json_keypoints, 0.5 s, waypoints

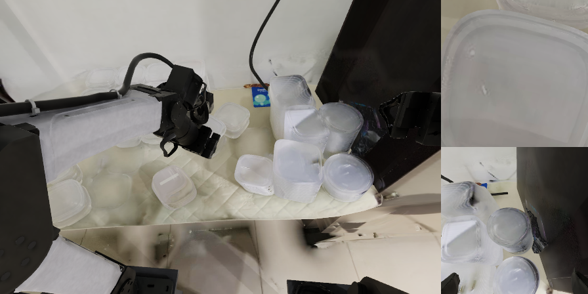R 278 -271 297, 82 2 -58, 2 -100 -2, 92. L 345 113 79, 35 -16 -92, -37 -93 2, 88. Camera 1 14 568, 57 6 -82, 8 -100 -2
{"right": {"points": [180.2, -274.0, 366.7, 277.2, -215.2, 298.3, 279.0, -327.0, 296.3]}, "left": {"points": [302.5, 132.4, 189.7, 324.6, 63.2, 80.1, 364.8, 163.1, 78.1]}}

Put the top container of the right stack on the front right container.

{"right": {"points": [180.2, -274.0, 366.8, 277.2, -215.2, 298.5, 279.0, -327.0, 296.5]}, "left": {"points": [301.2, 134.2, 187.8, 325.1, 67.7, 77.6, 362.1, 165.4, 76.3]}}
